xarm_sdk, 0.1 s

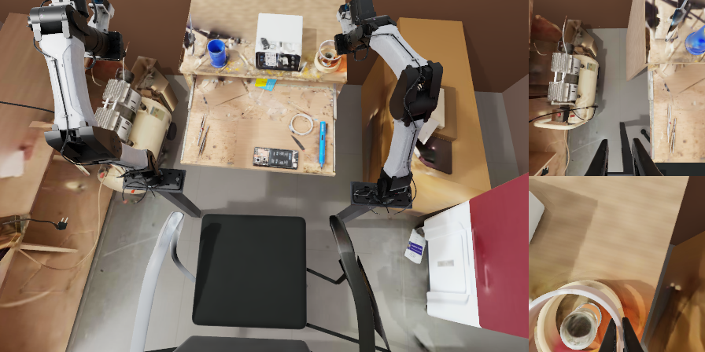R 507 -229 143, 49 17 -86, 34 -94 1, 7. L 277 445 318, 47 1 -88, 0 -100 -1, 23. Camera -267 4 985, 30 1 -95, 7 -100 1
right.set_servo_cartesian([506.7, -229.2, 143.3, 179.6, -31.1, 19.8])
right.set_gripper_position(64)
left.set_servo_cartesian([277.0, 445.4, 317.8, -179.5, -28.0, 0.0])
left.set_gripper_position(204)

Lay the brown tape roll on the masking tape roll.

right.set_servo_cartesian([504.0, -228.0, 129.7, 178.9, -29.7, 20.7])
right.set_gripper_position(0)
left.set_servo_cartesian([276.9, 445.3, 317.8, -179.4, -28.0, 0.0])
left.set_gripper_position(212)
